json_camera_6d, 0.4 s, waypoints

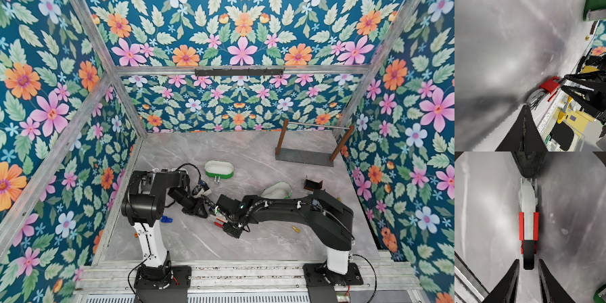R 18 313 848, -20 54 82, 43 -71 56, 29. L -96 280 892, 65 67 35, 63 -23 -74, 0. Camera 888, -1 -63 -78
{"right": {"position": [0.018, 0.313, 0.848], "rotation": [-0.883, -0.461, 0.088, 0.425, -0.708, 0.564], "gripper": 0.029}, "left": {"position": [-0.096, 0.280, 0.892], "rotation": [0.417, -0.706, 0.573, 0.633, -0.227, -0.740], "gripper": 0.000}}

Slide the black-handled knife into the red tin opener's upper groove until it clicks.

{"right": {"position": [0.024, 0.298, 0.828], "rotation": [-0.887, -0.455, 0.080, 0.416, -0.711, 0.567], "gripper": 0.030}, "left": {"position": [-0.111, 0.266, 0.883], "rotation": [0.418, -0.707, 0.571, 0.639, -0.218, -0.738], "gripper": 0.000}}
